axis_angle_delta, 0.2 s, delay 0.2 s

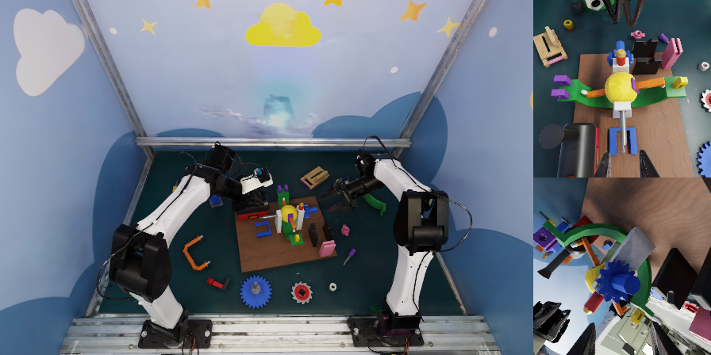R 363 -160 142, -12 80 -59, -61 -53 -59, 44. L 334 68 204, 12 -72 -68, -99 -16 0, 23. Camera -132 60 879, 64 -2 -77, -1 -100 2

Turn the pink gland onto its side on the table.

right position: -0.5 -4.2 -0.7; rotation: 0.02 -0.82 0.57 40.8; gripper: 7.1
left position: 0.0 0.0 0.0; rotation: -0.57 0.22 0.79 0.1; gripper: 2.3
